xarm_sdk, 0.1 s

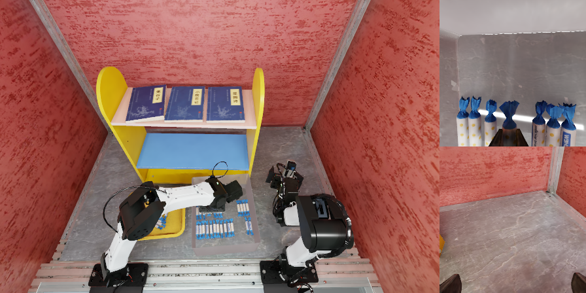R 372 -344 115, 95 -21 -23, -23 -97 -5, 93. L 249 -15 35, 31 19 -93, 8 -98 -17, 11. Camera -118 -62 887, 63 0 -77, -1 -100 -1
right.set_servo_cartesian([371.8, -343.8, 114.9, -168.2, -76.5, -24.7])
right.set_gripper_position(850)
left.set_servo_cartesian([249.5, -15.4, 34.8, -169.6, -18.4, 1.2])
left.set_gripper_position(103)

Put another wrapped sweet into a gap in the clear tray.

right.set_servo_cartesian([371.8, -343.9, 115.0, -168.0, -76.5, -25.0])
left.set_servo_cartesian([243.0, -10.9, 26.8, -167.7, -17.9, 0.1])
left.set_gripper_position(64)
